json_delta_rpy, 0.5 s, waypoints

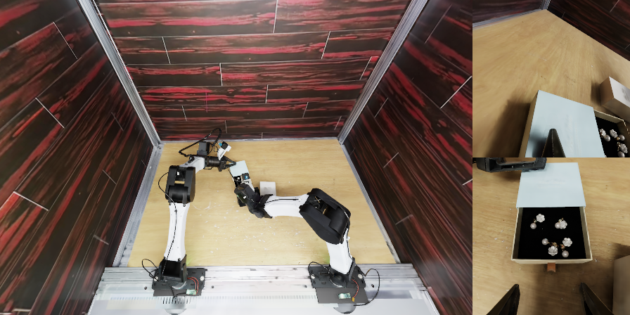R 361 33 40, 74 17 -65, 22 -98 -1, 60. L 530 90 51, 13 -94 -33, -88 -26 41, 0. Camera -112 61 892, 63 1 -78, -1 -100 -3

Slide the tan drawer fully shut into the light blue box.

{"right": {"position": {"x": 2.9, "y": 0.3, "z": -16.4}, "rotation": {"roll": -0.8, "pitch": -0.3, "yaw": 0.6}, "grip": 0.53}, "left": {"position": {"x": -6.0, "y": 0.9, "z": -17.6}, "rotation": {"roll": 2.0, "pitch": 4.0, "yaw": 1.1}}}
